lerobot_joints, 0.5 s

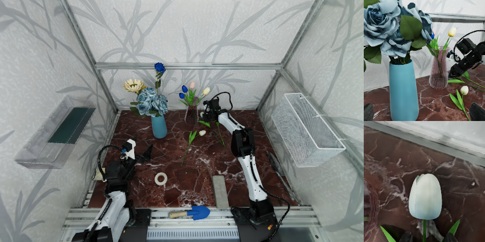R joints 14 154 135 -33 -3 -5, 636 -137 34, 57 20 -79, 34 -94 1, 30. L joints 8 48 7 49 33 -4, 290 243 240, 88 -46 10, -46 -89 0, 95. Camera -104 56 882, 64 -1 -77, -1 -100 0
{"right_j1.pos": 14.2, "right_j2.pos": 153.6, "right_j3.pos": 134.6, "right_j4.pos": -32.7, "right_j5.pos": -3.3, "right_j6.pos": -5.1, "right_grip.pos": 31, "left_j1.pos": 7.5, "left_j2.pos": 48.1, "left_j3.pos": 6.9, "left_j4.pos": 48.6, "left_j5.pos": 33.5, "left_j6.pos": -4.3, "left_grip.pos": 100}

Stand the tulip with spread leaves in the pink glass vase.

{"right_j1.pos": 14.3, "right_j2.pos": 157.2, "right_j3.pos": 137.9, "right_j4.pos": -33.8, "right_j5.pos": -3.1, "right_j6.pos": -4.4, "right_grip.pos": 32, "left_j1.pos": 7.5, "left_j2.pos": 48.1, "left_j3.pos": 6.9, "left_j4.pos": 48.6, "left_j5.pos": 33.5, "left_j6.pos": -4.3, "left_grip.pos": 100}
